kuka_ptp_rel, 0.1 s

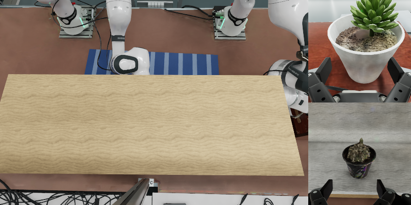R joints 87 68 -61 -96 -41 179 110, 656 -43 109, 87 1 -49, 1 -100 0, 82. L joints -34 32 41 -111 59 119 -127, 601 770 248, -1 94 -34, 100 1 -1, 88. Camera 880 27 1034, -32 -1 -95, -1 100 -1

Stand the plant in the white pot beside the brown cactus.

R: PTP_REL {A1 3.45, A2 -0.43, A3 -3.25, A4 -5.12, A5 -0.62, A6 2.79, A7 0.53}
R: GRIP(82.4)
L: PTP_REL {A1 0.13, A2 0.03, A3 -0.14, A4 0.06, A5 0.13, A6 -0.08, A7 -0.05}
L: GRIP(88.3)
